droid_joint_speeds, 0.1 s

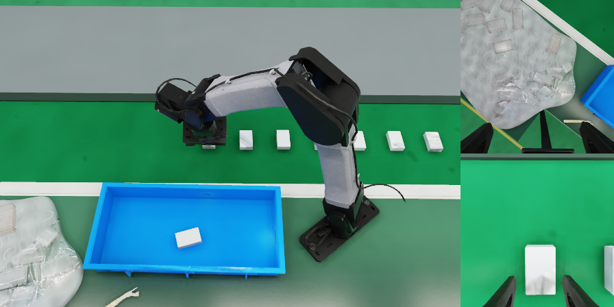R joints 26 110 73 -42 22 61, 370 -198 32, 31 -26 -91, -61 -79 2, 51. L joints 12 77 98 -85 6 10, 275 354 295, 44 0 -90, 1 -100 0, 92. Camera -88 72 800, 42 -32 -85, -60 -80 0

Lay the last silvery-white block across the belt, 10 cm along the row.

[0.30, -0.42, 0.36, -0.98, -0.40, 0.26, 0.36, 0.00, 0.00, 0.00, 0.00, 0.00, 0.00, 0.00]
